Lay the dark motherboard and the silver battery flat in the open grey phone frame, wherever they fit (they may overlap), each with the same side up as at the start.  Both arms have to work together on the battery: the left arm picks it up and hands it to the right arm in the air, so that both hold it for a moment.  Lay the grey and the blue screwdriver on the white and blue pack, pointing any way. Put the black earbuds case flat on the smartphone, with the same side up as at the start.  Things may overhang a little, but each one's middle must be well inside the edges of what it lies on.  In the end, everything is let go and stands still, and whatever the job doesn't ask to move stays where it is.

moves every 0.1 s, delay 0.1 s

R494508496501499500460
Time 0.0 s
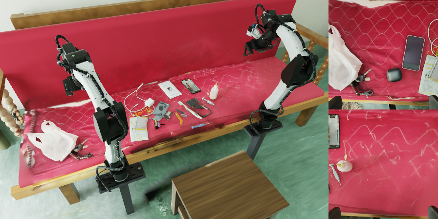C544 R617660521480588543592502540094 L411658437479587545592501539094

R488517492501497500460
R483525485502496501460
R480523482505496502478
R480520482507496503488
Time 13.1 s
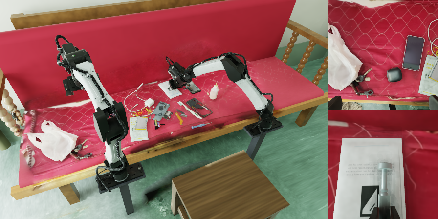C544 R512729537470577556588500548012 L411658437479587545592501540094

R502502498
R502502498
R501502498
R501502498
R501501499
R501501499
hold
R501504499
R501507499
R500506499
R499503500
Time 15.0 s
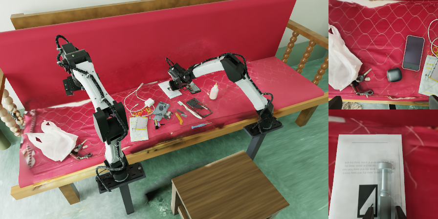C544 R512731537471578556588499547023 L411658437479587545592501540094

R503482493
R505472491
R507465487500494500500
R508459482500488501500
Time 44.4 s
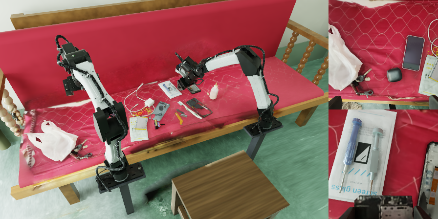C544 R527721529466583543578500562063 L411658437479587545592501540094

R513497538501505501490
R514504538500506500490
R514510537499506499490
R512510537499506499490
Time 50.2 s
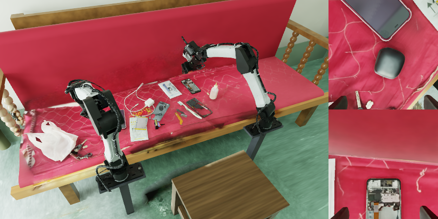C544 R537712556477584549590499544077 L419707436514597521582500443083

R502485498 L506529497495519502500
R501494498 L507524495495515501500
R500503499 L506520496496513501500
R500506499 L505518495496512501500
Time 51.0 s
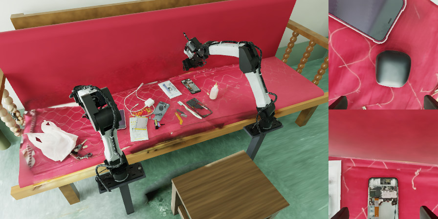C544 R538706556475583551590500544077 L420717437513598515566503425083

R499504500 L506517493495509499500
R500504500 L506514493495507499500
R500504500 L506511493496505498500
R500504500 L507508492496504498500
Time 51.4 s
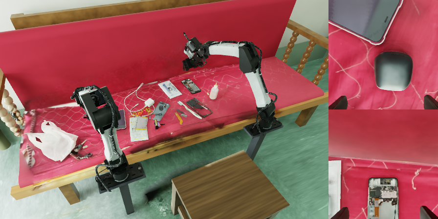C544 R538706556475583551590500544077 L420719437512598514562504421083

R500504500 L507508492495503498500
R500504500 L507508491495503498500
R500504500 L507507491495503498500
R500504500 L507506492496502498500
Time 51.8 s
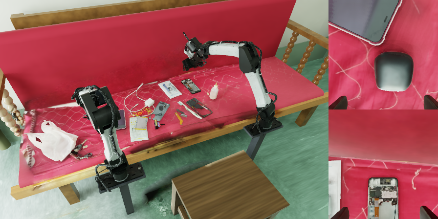C544 R538706556475583551590500544077 L420720437512598513560503420083

R500504500 L505504494497501498500
R500504500 L504502495498501498500
R500504500 L503501496
R500503500 L502500497
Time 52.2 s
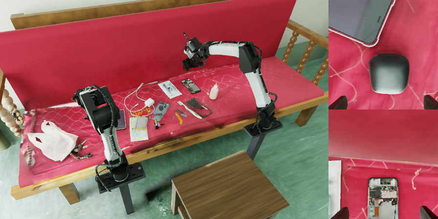C544 R538706556475583551590500544077 L421721436513599511559501419083

R500504500 L502500497
R500503500 L502500498
R500504500
R500503500
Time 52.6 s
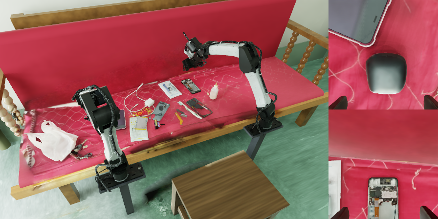C544 R538706556475583551590500544077 L421722435514599510559500419083

R500503500
R500503500
R500502500
hold
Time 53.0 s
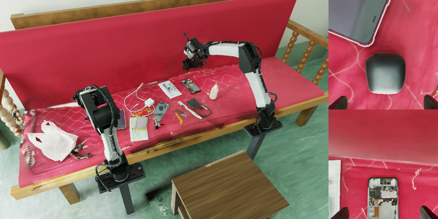C544 R538706556475583550590500544077 L421722435514599510559500419083

hold
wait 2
L503507502500501500500
L506514504
L506522505
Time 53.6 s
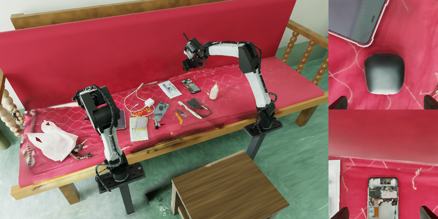C544 R538707556475583550590500544077 L422722434515599509558498419083

L502525508
L497522510504500502500
L495519512505500503500
L494513513505500503500
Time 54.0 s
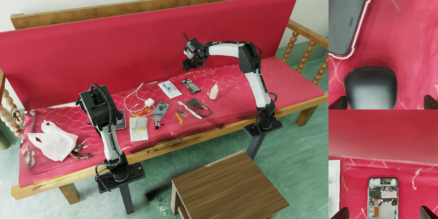C544 R538707556475583550590500544077 L425730433517598505557495418083

L495512511504499502500
L496508510504499502500
L496506510504499502500
L496503510504500502500
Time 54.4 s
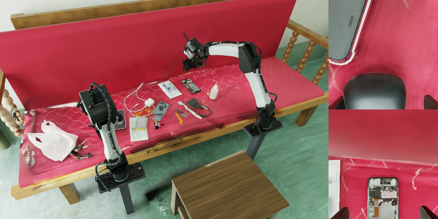C544 R538707556475583550590500544077 L424734433516599506557496418083

L496502509503500502500
L497501508503499502469
L497501508503499502469
L497501507503499502484
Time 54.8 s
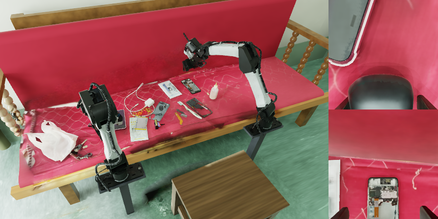C544 R538707556475583550590500544077 L424734434516599507557497418064

L498501507502500501493
L498501507502500501493
L498501507502499501493
L498493506
L498486505
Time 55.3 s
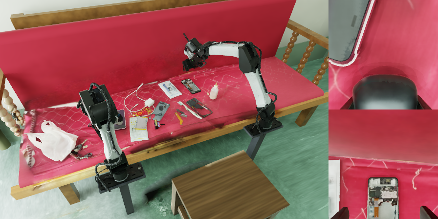C544 R538707556475583550590500544077 L424734434516599507557497418060

L498475506
L497465506
L497460505
L499460501
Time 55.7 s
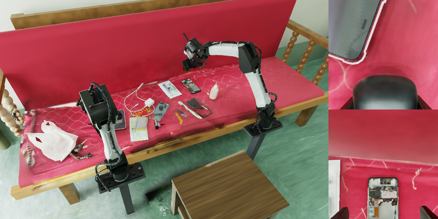C544 R538707556475583550590500544077 L423731436515599508557498418060

L501470497
L502479495
L502484496
L501484498
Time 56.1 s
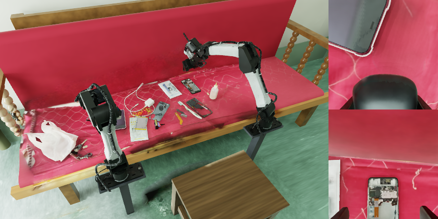C544 R538707556475583550590500544077 L423726436515599508557498418060

L500484500
L500486500
L500491500
L501497499
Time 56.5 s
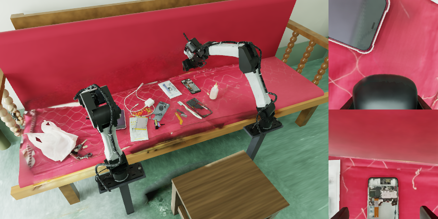C544 R538707556475583550590500544077 L423722436514599509557499418060

hold
hold
hold
hold
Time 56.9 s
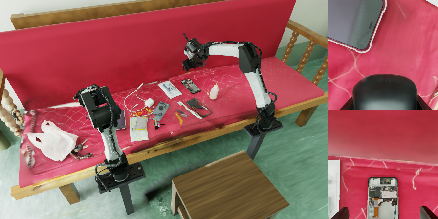C544 R538707556475583550590500544077 L423722435515599508557498418060

hold
L501494508
L504487516501498501490
L508488527501497500490
L512494532499495499490
L513504533497494498490
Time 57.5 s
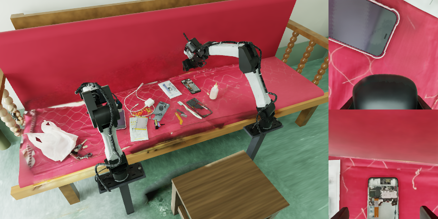C544 R538707556475583550590500544077 L424717443513598513558503418060

L513511534496493498490
L513514535496493499490
L511516537497493500490
L505513527499494500490
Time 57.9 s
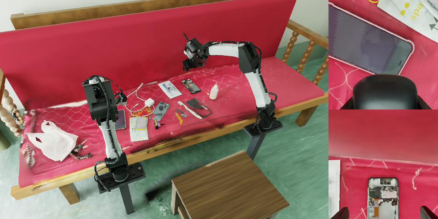C544 R538707556475583550590500544077 L430717454514598511560500420060

L502516524499494501490
L501517523500494501490
L502519527500496502490
L501517521501497502490
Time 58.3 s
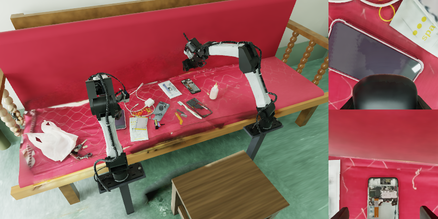C544 R538707556475583550590500544077 L432720460515598510564498423060

L498518516501497502490
L496519511501497502490
L495521510
L496522509
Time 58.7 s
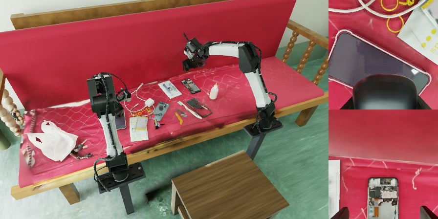C544 R538707556475583550590500544077 L433722464515598511566499425060

L497522507
L498523506
L498523504
L498523502
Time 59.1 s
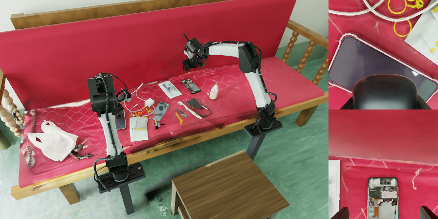C544 R538707556475583550590500544077 L433724466514598512566500425059

L498521500
L498520499
L499519497
L499519497497500502490
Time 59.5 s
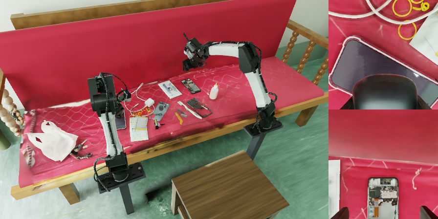C544 R538707556475583550590500544077 L433725467514598513567501425059

L499519496497500502490
L499519496497500502490
L498516496497500502490
L497509498
L498503501
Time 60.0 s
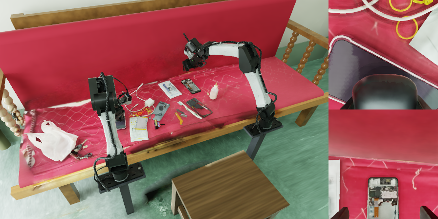C544 R538707556475583550590500544077 L433729466513599510566499425059

hold
hold
hold
hold
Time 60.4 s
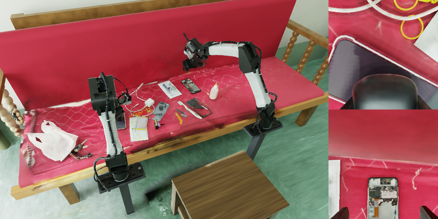C544 R538707556475583550590500544077 L433730467512599511566501425059

hold
L500500499500500499515
L500500498500500499515
L500500499500500499511
hold
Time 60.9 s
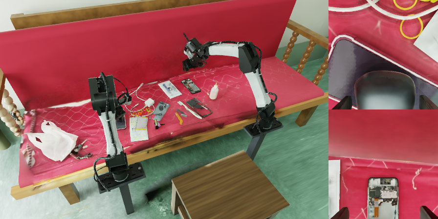C544 R538707556475583550590500544077 L433730467512599511566500425073

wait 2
L500494500
L501490500
L501479500
L501467500
L504462500504496496500
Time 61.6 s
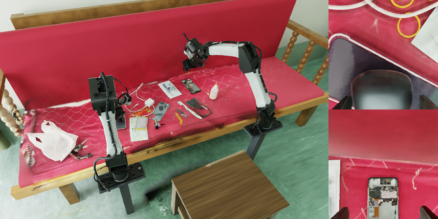C544 R538707556475583550590500544077 L433730466513599509566499425073

L508460500509491493500
L516465493513486490514
L522472487515483487514
L526481486517481486508
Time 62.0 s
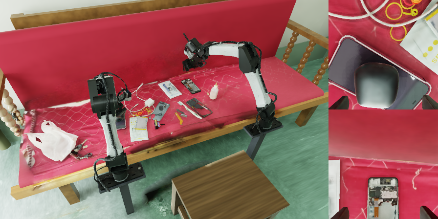C544 R538707556475583550590500544077 L436722464517597516571499430083

L528484493520480486500
L529484498523479487500
L530483502524479488500
L532484504526480489500
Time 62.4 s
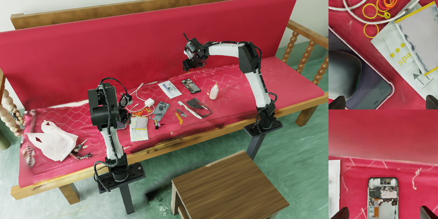C544 R538707556475583550590500544077 L445722453523592530584497445087

L531484506527479489500
L529486506528479490500
L525484508528478491500
L513481515524482494500
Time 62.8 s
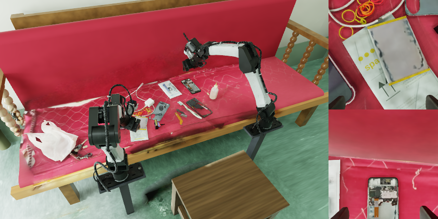C544 R538707556475583550590500544077 L457725447525583549591497459087

L508480518523482496500
L506481518523482497500
L508484512522483497500
L503482514520485497500
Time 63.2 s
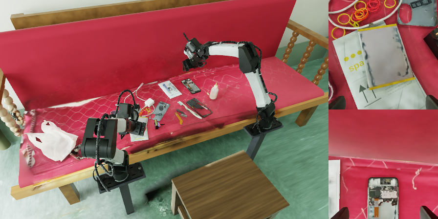C544 R538707556475583550590500544077 L463727444521576562595498470087

L499479518520485497500
L498479519520486498500
L500482516519488498500
L500482515518488498500
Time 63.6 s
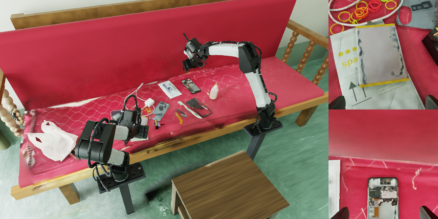C544 R538707556475583550590500544077 L465728443516570570598499478087

L500482516518488497500
L500483515518488497500
L498483515516490497500
L497479516514492497500
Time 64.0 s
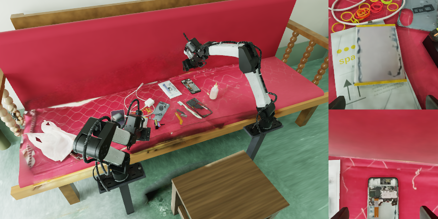C544 R538707556475583550590500544077 L466730443512565575599501484087

L497476517513493497500
L498478515511495498500
L498480513510496498500
L499481512510496498500
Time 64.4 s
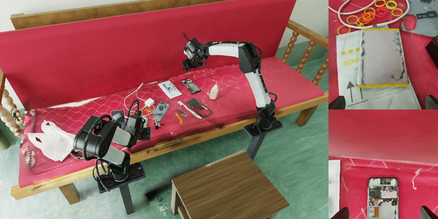C544 R538707556475583550590500544077 L465729444509562578599501488087

L500483511509497498500
L500486508507498499500
L500491505504499499500
L501495502
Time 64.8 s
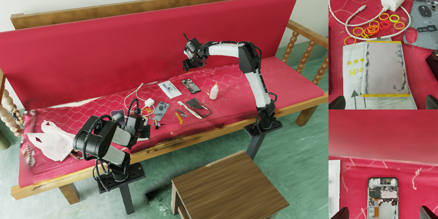C544 R538707556475583550590500544077 L465726447507557582600500491087

L501498501
hold
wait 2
L501501508
L502503514
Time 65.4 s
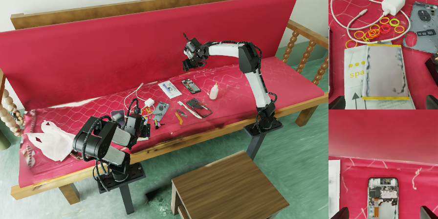C544 R538707556475583550590500544077 L465725447507555583600500491087

L502502515
L503501515
L503499514503501499500
L502503513
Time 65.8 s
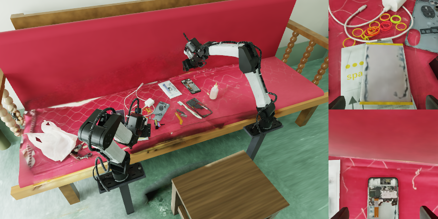C544 R538707556475583550590500544077 L465728449506557582600501492087

L502502512
L502501511503501499500
L502502509503501499500
L502504507
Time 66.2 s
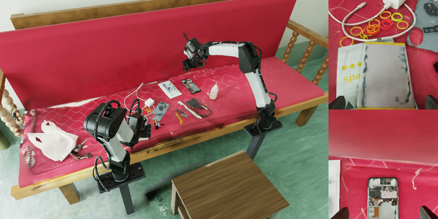C544 R538707556475583550590500544077 L465730450506557582600501492087

L501503505
L500502504
L500501502
L500503500
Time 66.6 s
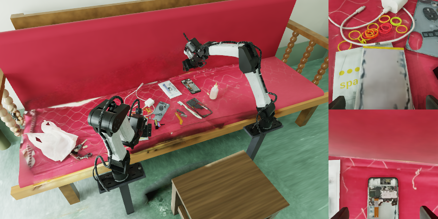C544 R538707556475583550590500544077 L466730452507555584600500492087

L499505499
L499505499
L499505499
L499504499
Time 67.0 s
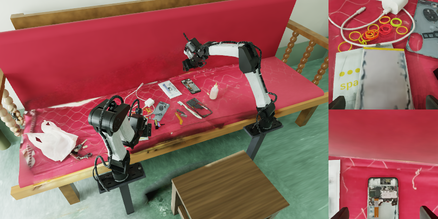C544 R538707556475583550590500544077 L466730452506555583600500492087

L500502499
hold
L500501500500501500460
L500501500500500500460
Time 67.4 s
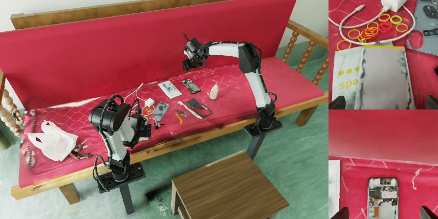C544 R538707556475583550590500544077 L466731452507555583600500491078

L500501499500500500460
L500501499499500500460
L500501499499500500460
L500501499499500500460
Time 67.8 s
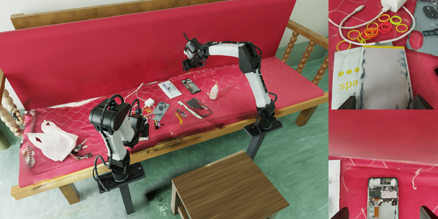C544 R538707556475583550590500544077 L466731452507555583600500491064

L500493499
L500486499
L500476499
L501470502
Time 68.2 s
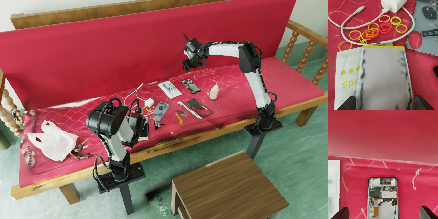C544 R538707556475583550590500544077 L466729452507555583600500491064

L501472502
L500477500497500501490
L499490498496500502490
L500495498496500501490
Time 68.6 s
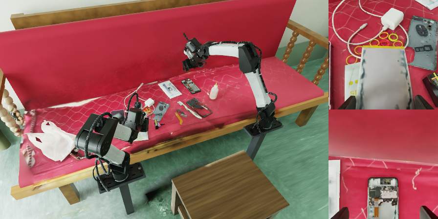C544 R538707556475583550590500544077 L466720452508554584600499491064

L500497500
L501492503
L502488506
L502486507504500499490
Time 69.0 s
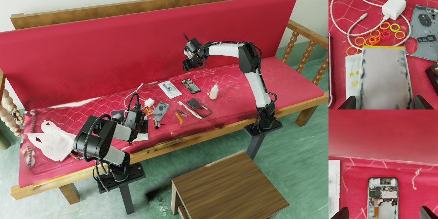C544 R538707556475583550590500544077 L465722450507558581600501491064

L502487507504500499490
L501492504
L501497502
L500499501
